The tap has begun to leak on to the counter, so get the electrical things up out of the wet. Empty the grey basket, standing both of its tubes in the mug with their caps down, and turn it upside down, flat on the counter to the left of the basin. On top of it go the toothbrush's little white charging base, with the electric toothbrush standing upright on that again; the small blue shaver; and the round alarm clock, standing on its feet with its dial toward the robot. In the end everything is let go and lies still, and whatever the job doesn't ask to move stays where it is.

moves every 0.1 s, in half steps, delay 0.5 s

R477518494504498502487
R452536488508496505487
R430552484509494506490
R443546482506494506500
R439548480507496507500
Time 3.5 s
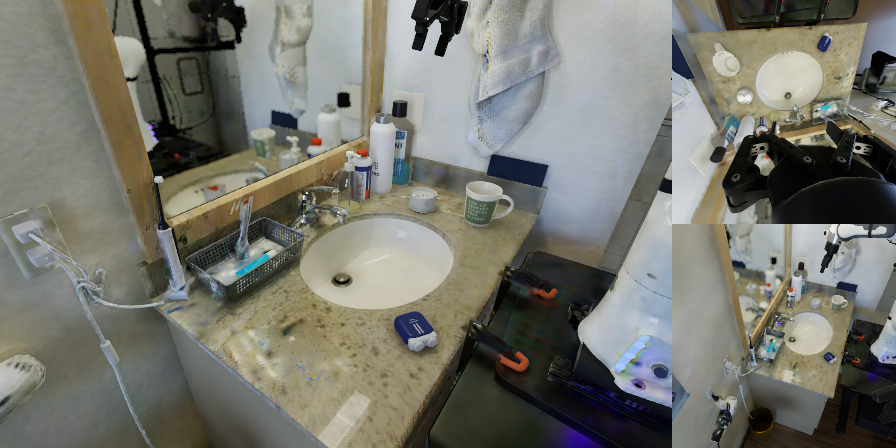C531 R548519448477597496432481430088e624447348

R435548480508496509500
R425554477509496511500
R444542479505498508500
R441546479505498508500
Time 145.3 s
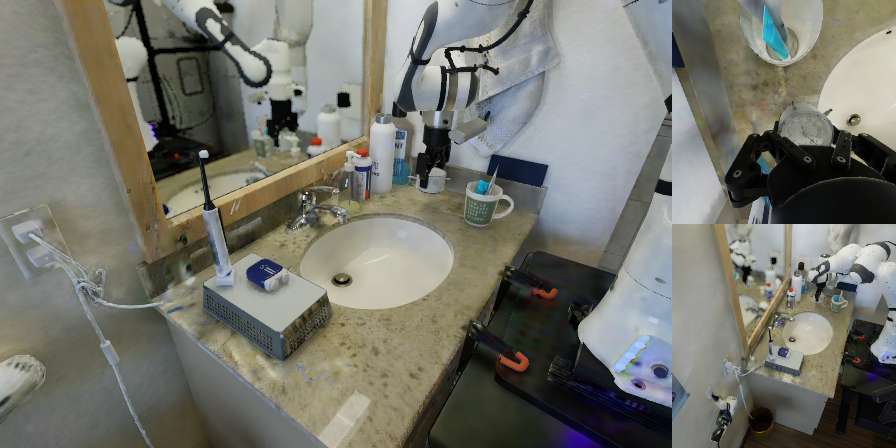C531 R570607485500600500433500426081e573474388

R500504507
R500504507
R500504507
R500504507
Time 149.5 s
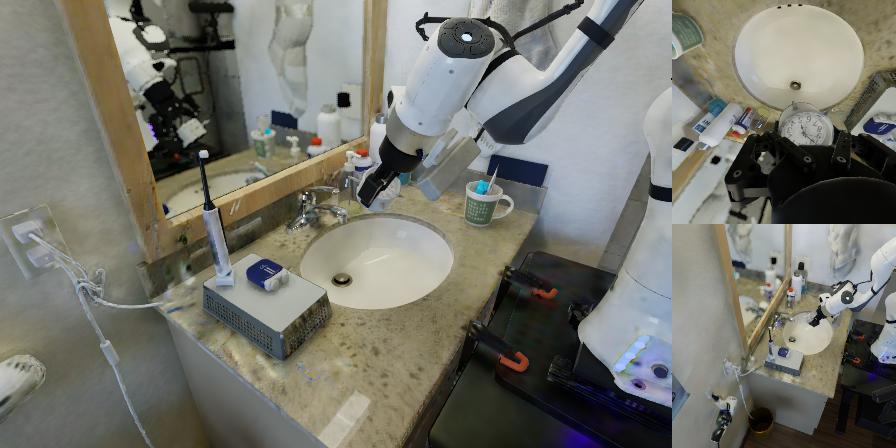C531 R520579413475582552435526428081e614448357

R446514468521488522490
R437518469522486526490
R441514479518488524490
R433518474519486526490
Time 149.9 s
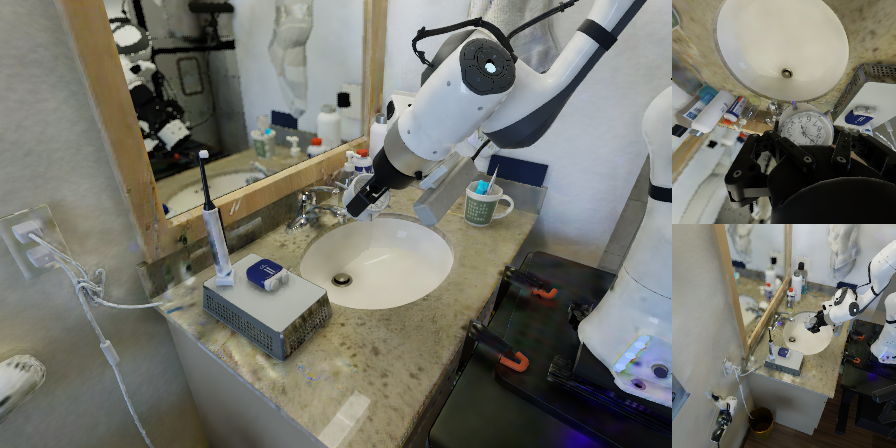C531 R514578404465575557436526427081e612448355

R424518471520482530490
R431514475517484527490
R427520469519484528490
R422520465520482530490
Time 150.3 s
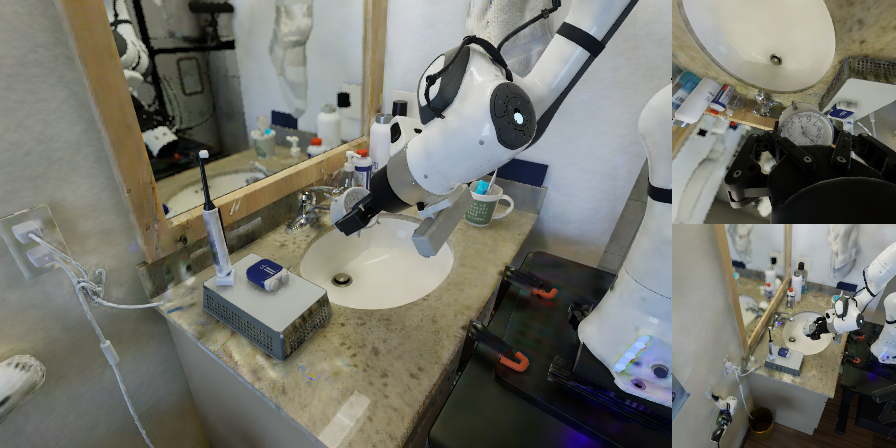C531 R507581396452565559440524424081e606448353

R432516473517484527490
R428522466519482528490
R424524464520480530490
R434518472517484527490
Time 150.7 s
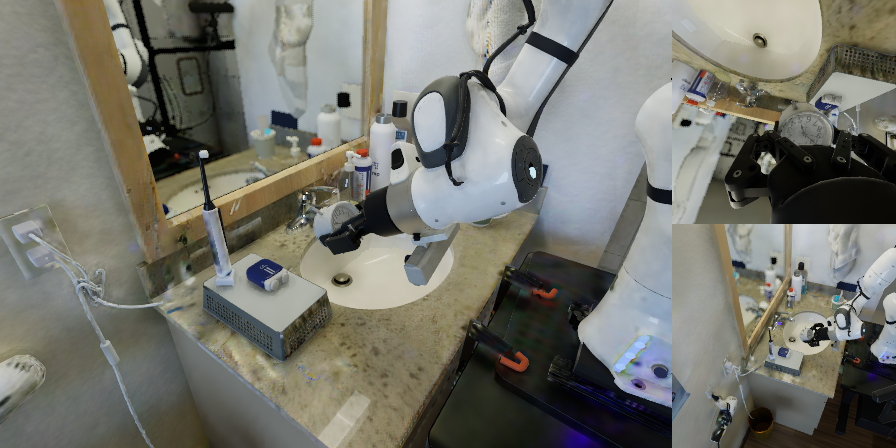C531 R499584390439554558444522420081e597450350

R432526465519482528490
R430526467519482528490
R436524472517484527490e409558495
R451534484512490518490e417558511
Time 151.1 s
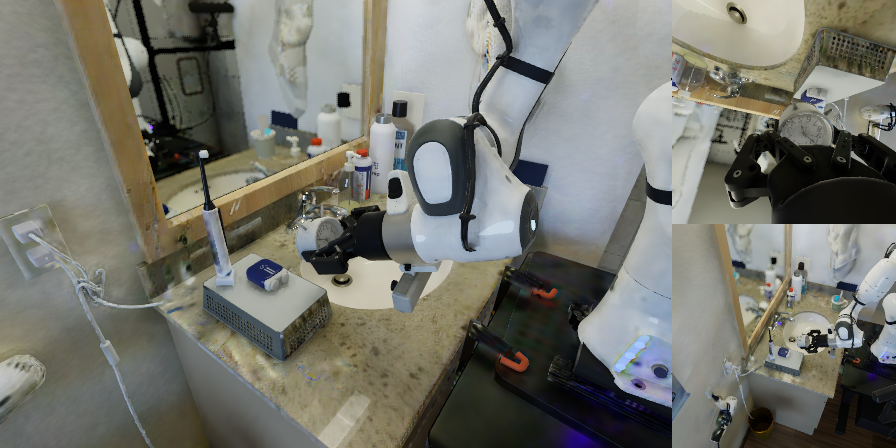C531 R490587383425539553450520416081e584454346

R465540501508496512490
R476536518505500508490
R480530525505502508490
R484522523505502508490
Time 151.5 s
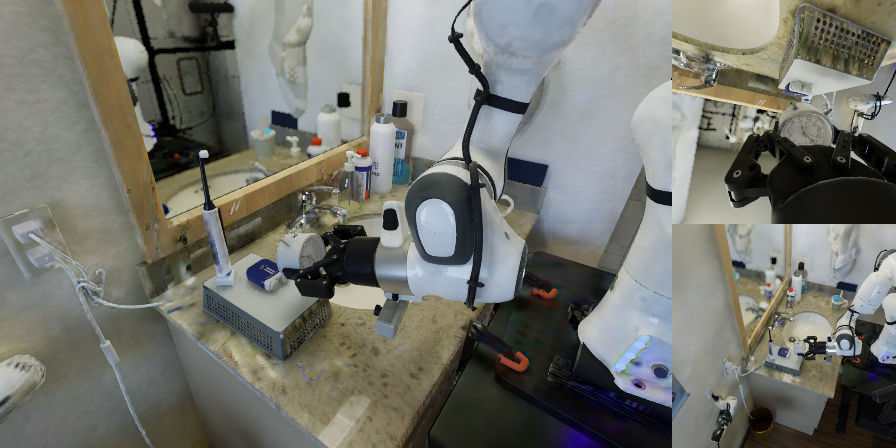C531 R481590375415525547457520412081e573460343

R485518521504502507490
R486516519504504507490e472528535
R488514518504504507490e475526538
R489514519506504506490
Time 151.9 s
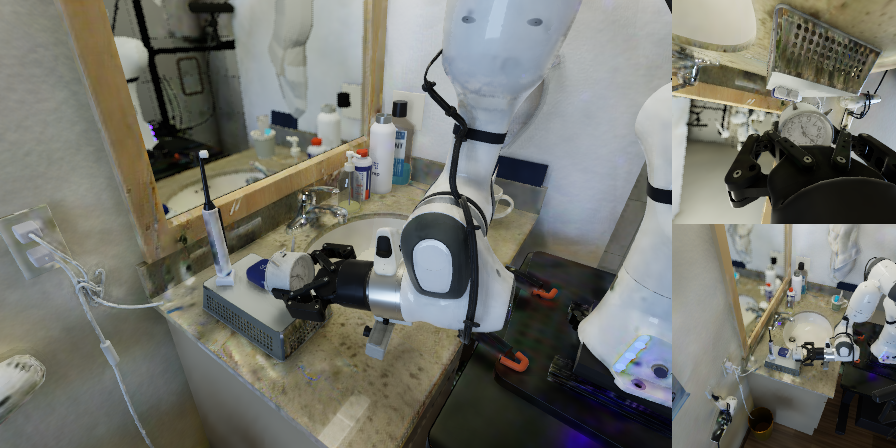C531 R478596373413521544460520411081e565466344

R491512523508504505490
R493506522509502503490
R495500518508502502490e490512521
R497500517507502500490e494510520
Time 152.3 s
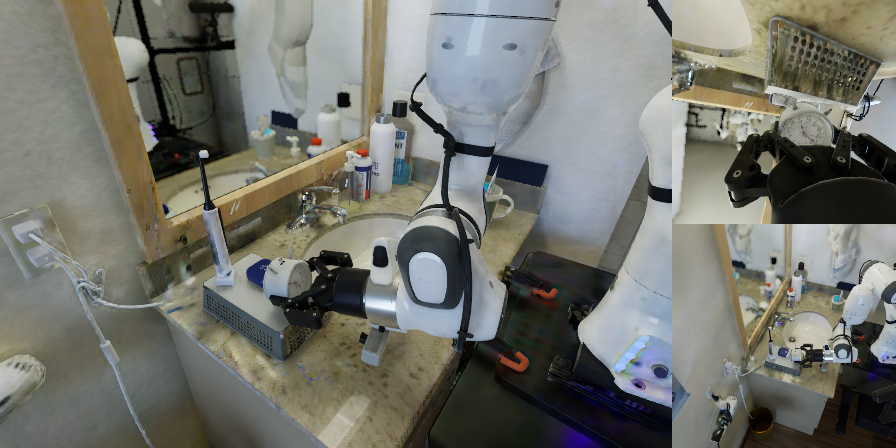C531 R477600373412520543460519410081e560469347

R498500518507504500490
R499500517509504499490
R498500516509502499490
R499500510507502500490
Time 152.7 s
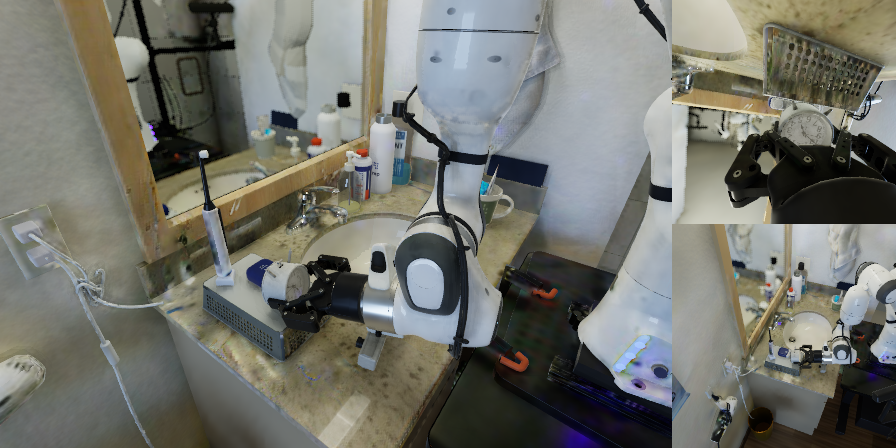C531 R476602373412519543460518410081e558472350

R500500507
hold
hold
hold
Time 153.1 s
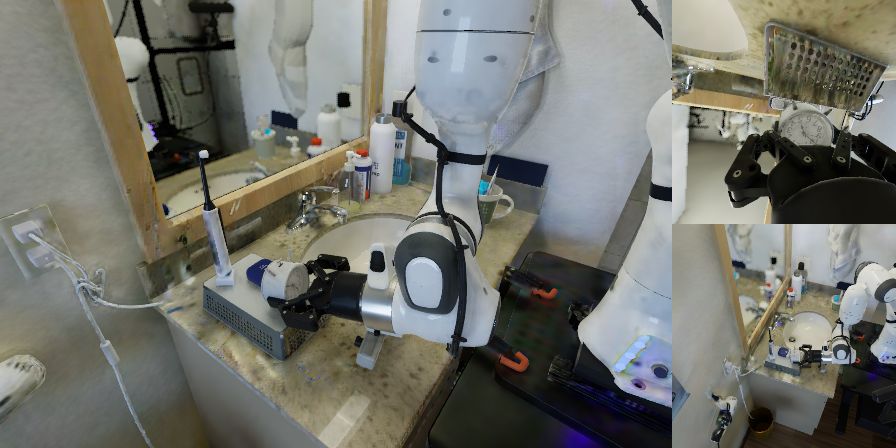C531 R475602374412518544459519411081e558472352

hold
R501500502500502500514
R501500502500502500508
R501500502500502500508
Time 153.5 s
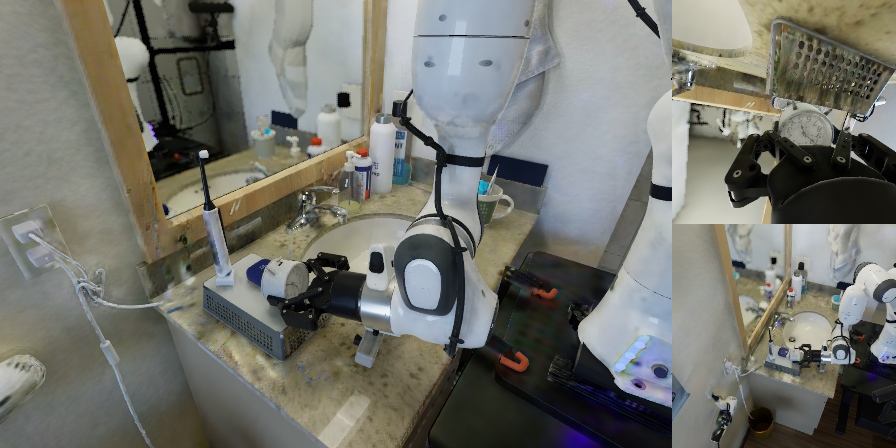C531 R475602375412517545459521411081e557473352

hold
hold
hold
hold
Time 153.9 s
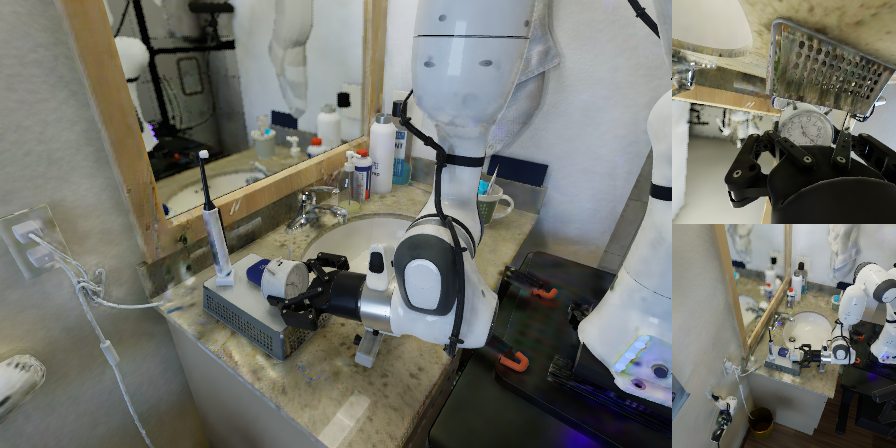C531 R475602375412517545459521411083e557473352

hold
hold
hold
hold
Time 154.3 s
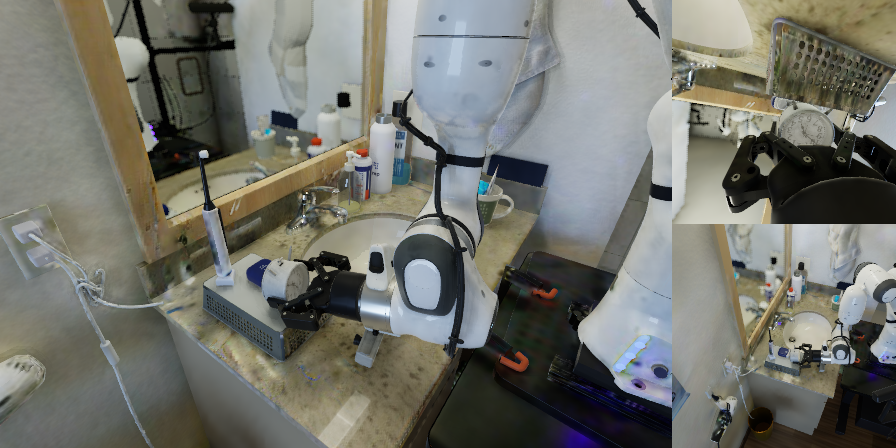C531 R475602375412517545459521411088e557473352

R518496488
R536490479
R555486471
R568480465e527472504
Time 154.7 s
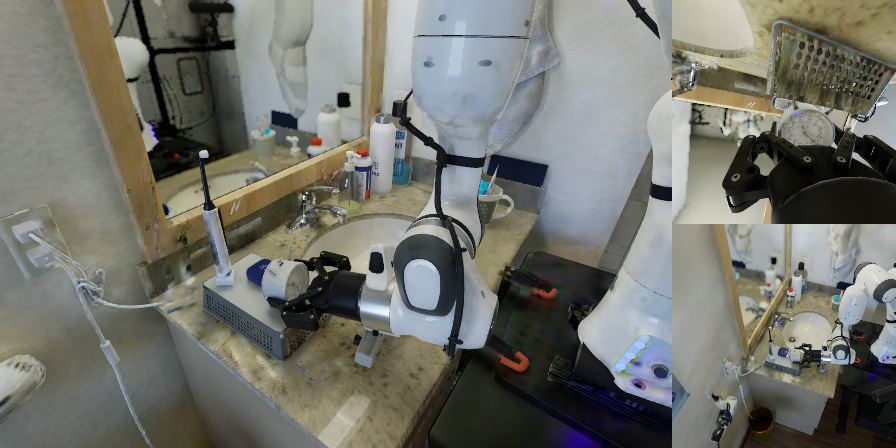C531 R475602376413517546458521412088e557473352

R572466465e539462505
R570450469
R562422481
R553396487
R538406492
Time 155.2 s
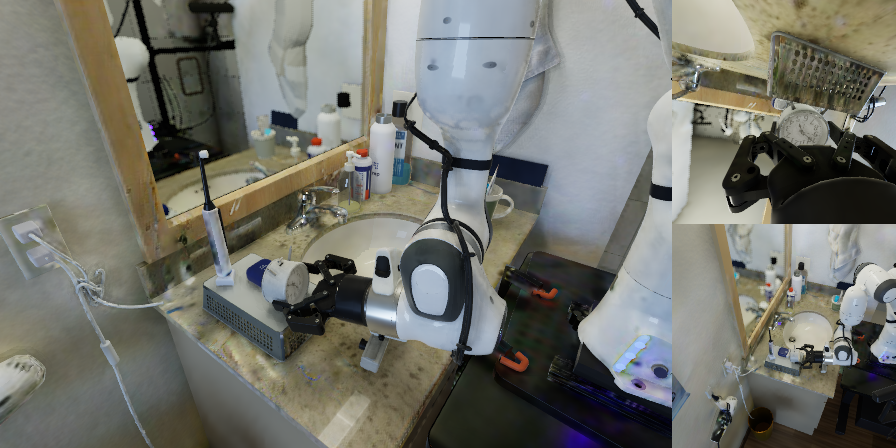C531 R480602372413517546457521412088e558472352

R528430496e582436494
R523456499e559458499
R519476504
R517488503
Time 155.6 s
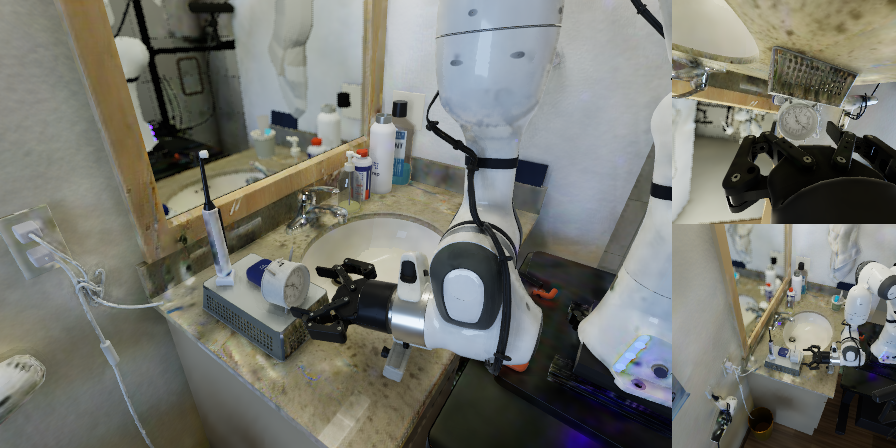C531 R486599368413517546457521412088e561469352

R514490500
R509488496
R505488497
R501490497
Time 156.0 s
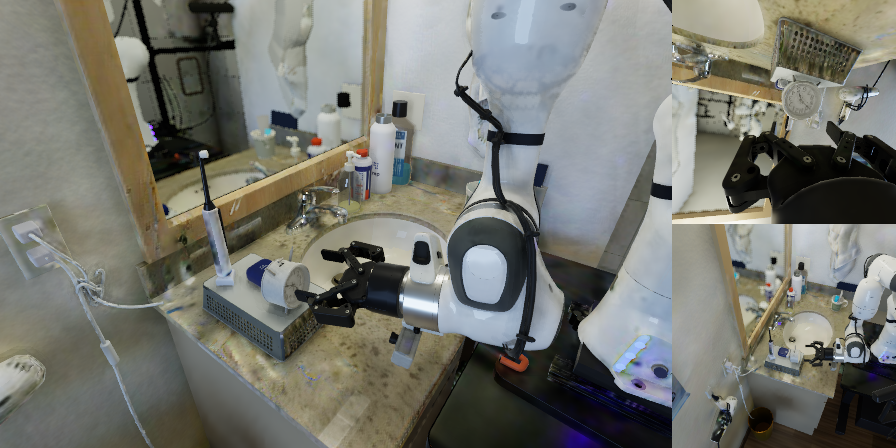C531 R489590367413515546457521412088e569462351

R499496498
hold
R497504499
R497504499
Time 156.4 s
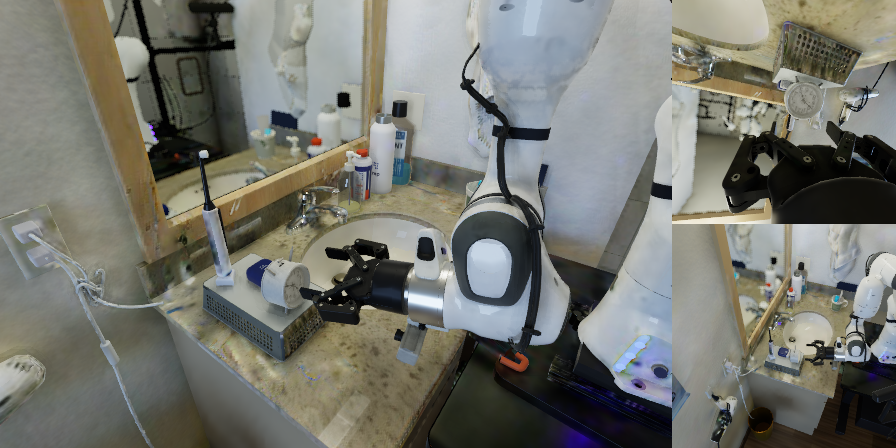C531 R491590368413517546457521412088e571461351

R497504499
R497504499
R497504499
R497504499
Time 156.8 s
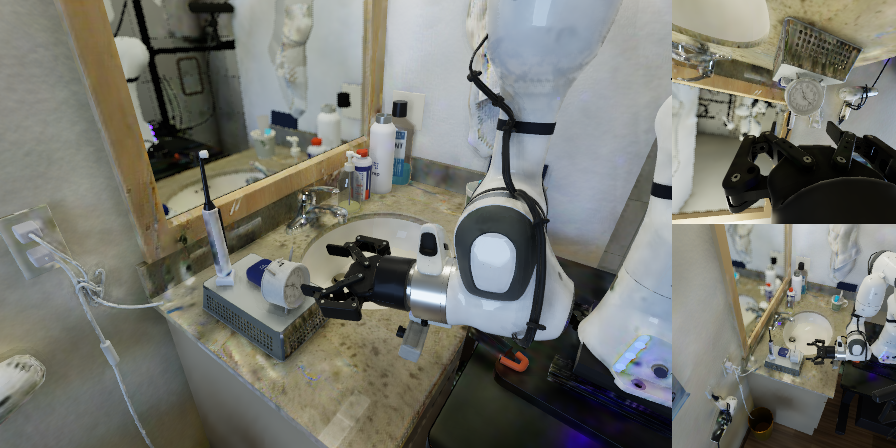C531 R491588368413516546458521412088e573460351

R499506498
R499506498
R499506498
R499506498
R500504500
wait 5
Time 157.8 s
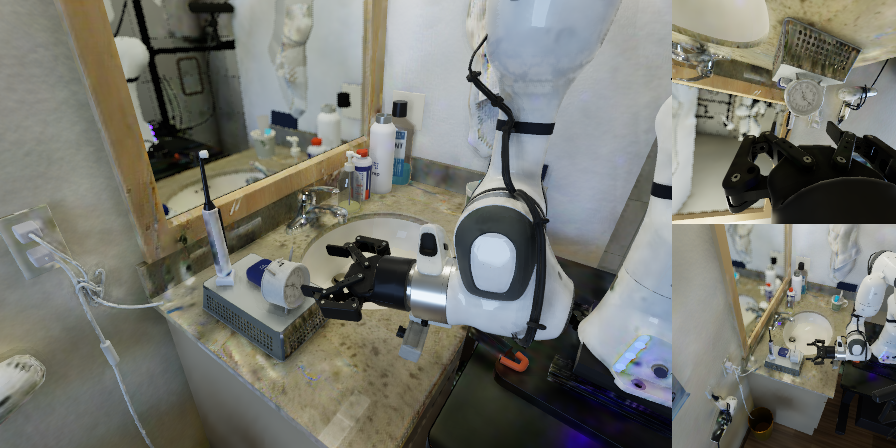C531 R491588367412517545458521412088e573460351

hold
hold
hold
hold
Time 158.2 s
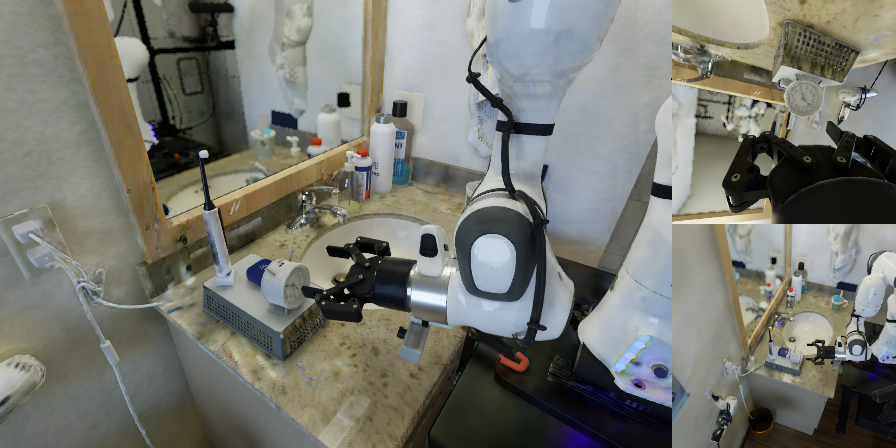C531 R491589367413517545458521412088e572460351

done
